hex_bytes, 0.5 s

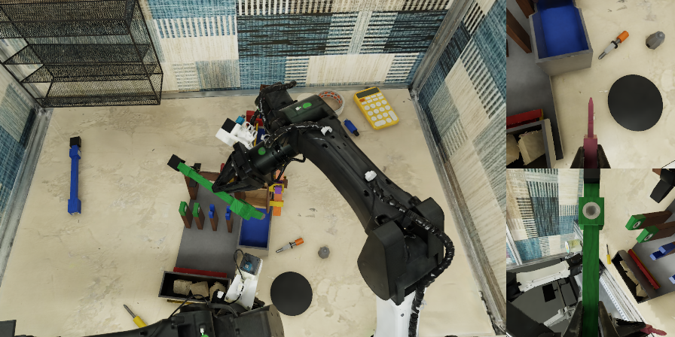R -68 596 292, -81 48 -34, 44 88 18, 14. L -17 743 113, 24 84 49, 93 -6 -36, 11. Camera 827, -1 87 49, 100 1 0

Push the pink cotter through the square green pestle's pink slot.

800800800800800800FFFB2168555448BAB7924FFF
